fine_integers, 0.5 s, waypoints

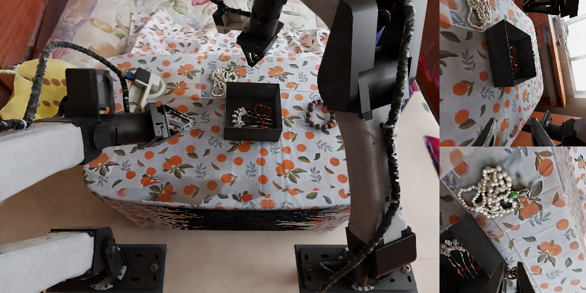R 453 -58 89, 6 7 -100, 85 -53 2, 15. L 259 94 102, 37 -81 -46, -18 -54 82, 39. Camera -34 23 565, 47 0 -88, 0 -100 0
45312,-5752,8891,-27213,-15061,-1384,1534,25913,9365,10190,20841,315,5058,3896

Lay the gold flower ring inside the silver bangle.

35765,710,12321,-27119,-5264,662,1062,25848,9338,10134,20845,315,5033,3936
